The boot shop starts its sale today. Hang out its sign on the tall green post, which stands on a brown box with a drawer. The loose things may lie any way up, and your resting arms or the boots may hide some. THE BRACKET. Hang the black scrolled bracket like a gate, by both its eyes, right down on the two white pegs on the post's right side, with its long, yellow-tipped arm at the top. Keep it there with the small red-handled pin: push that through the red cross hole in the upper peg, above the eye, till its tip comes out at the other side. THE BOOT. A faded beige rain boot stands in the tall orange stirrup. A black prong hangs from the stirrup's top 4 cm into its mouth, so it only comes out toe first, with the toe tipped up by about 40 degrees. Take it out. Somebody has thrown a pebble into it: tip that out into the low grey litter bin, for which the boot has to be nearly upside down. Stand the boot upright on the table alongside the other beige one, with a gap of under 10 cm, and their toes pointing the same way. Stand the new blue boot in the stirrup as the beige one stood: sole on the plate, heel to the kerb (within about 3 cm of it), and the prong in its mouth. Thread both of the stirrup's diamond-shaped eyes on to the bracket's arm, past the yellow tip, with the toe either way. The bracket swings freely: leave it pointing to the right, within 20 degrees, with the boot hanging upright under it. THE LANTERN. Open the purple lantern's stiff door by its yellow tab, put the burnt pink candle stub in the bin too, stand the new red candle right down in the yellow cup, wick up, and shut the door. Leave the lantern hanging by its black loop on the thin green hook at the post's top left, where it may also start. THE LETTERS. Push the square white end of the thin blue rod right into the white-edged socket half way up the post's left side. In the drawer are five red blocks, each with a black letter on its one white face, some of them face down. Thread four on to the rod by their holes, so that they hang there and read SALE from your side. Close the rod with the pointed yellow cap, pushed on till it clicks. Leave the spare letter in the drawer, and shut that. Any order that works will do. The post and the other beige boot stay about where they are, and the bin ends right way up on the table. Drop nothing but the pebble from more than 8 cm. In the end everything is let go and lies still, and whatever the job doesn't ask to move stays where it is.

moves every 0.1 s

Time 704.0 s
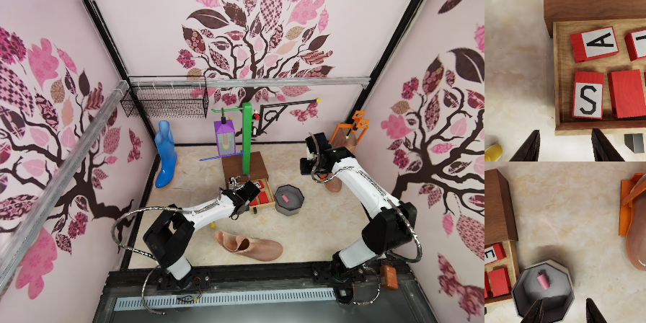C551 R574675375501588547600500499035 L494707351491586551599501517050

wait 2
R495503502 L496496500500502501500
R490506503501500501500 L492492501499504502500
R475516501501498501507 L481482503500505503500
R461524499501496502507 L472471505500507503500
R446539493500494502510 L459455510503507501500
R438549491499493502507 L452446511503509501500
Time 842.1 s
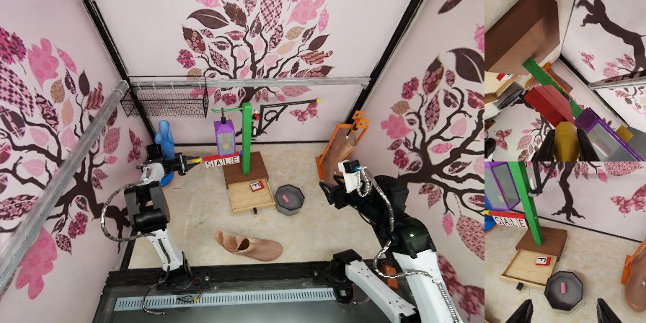C551 R575639337463539584592500540055 L452677393583529548483431570022

L508497500
L510497500
L510498499
L508498498
L508498498
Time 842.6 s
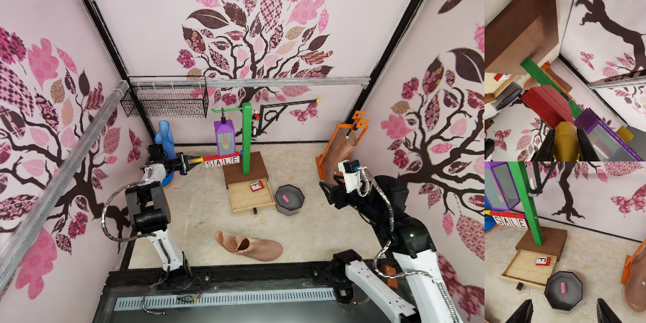C551 R575639337463539584592500540055 L454677393583528549483430570022

L508498498
L508498498
L508498497
L508498497
L508498497
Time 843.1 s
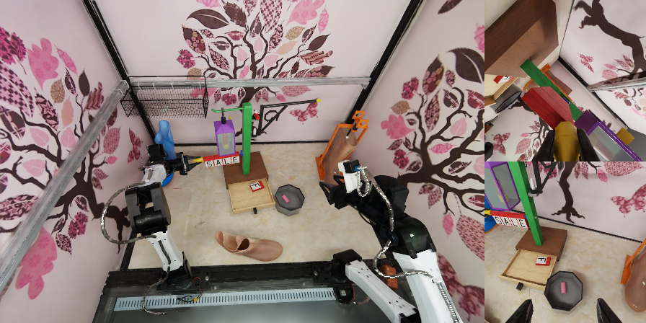C551 R575639337463539584592500540055 L454677393581530550483430569022

L507498498
L507498498
L507498498
L507498498
L507498498500503499514
L507498498500502499513
